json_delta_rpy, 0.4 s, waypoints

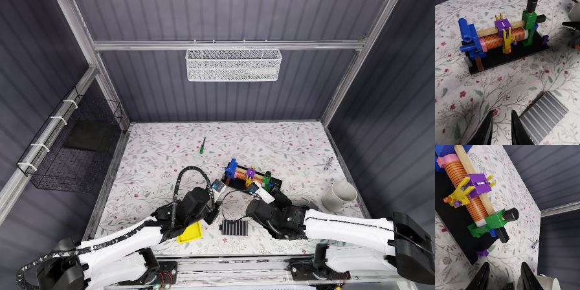R 235 -157 143, 87 -20 -46, 27 -58 77, 38. L 207 56 134, 55 -56 -61, -72 -70 -1, 21. Camera -123 62 872, 63 -1 -78, -2 -100 0

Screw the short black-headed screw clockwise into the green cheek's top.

{"right": {"position": {"x": 24.2, "y": -16.6, "z": 25.5}, "rotation": {"roll": -16.3, "pitch": 21.2, "yaw": 12.2}}, "left": {"position": {"x": 0.2, "y": -0.2, "z": 0.2}, "rotation": {"roll": 0.0, "pitch": 0.0, "yaw": 0.1}}}
